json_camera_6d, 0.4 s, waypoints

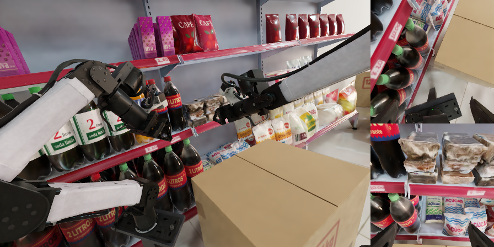R 161 -34 621, -35 15 92, 87 -32 38, 88. L -86 40 482, 51 57 65, 76 6 -65, 91. Camera 827, -18 -94 -30
{"right": {"position": [0.161, -0.034, 0.621], "rotation": [-0.354, -0.935, 0.021, 0.866, -0.320, 0.383], "gripper": 0.088}, "left": {"position": [-0.086, 0.040, 0.482], "rotation": [0.407, -0.821, 0.399, 0.761, 0.063, -0.646], "gripper": 0.091}}

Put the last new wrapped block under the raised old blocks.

{"right": {"position": [0.153, -0.058, 0.615], "rotation": [-0.304, -0.952, -0.035, 0.871, -0.293, 0.396], "gripper": 0.089}, "left": {"position": [-0.086, 0.040, 0.482], "rotation": [0.409, -0.821, 0.399, 0.759, 0.064, -0.647], "gripper": 0.092}}
